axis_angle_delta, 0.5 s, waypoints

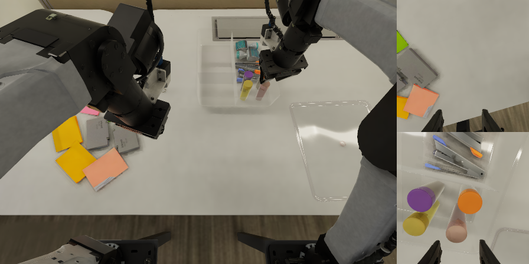R 445 -171 101, 12 4 -99, 21 -98 -1, 43. L 268 130 162, 15 -5 -99, -35 -94 0, 43. Camera 82 27 541, 41 1 -91, 0 -100 -1

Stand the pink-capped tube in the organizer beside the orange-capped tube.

right position: -6.3 -1.4 7.7; rotation: -0.47 -0.38 0.79 0.7; gripper: 4.4
left position: 0.0 0.0 0.0; gripper: 4.4
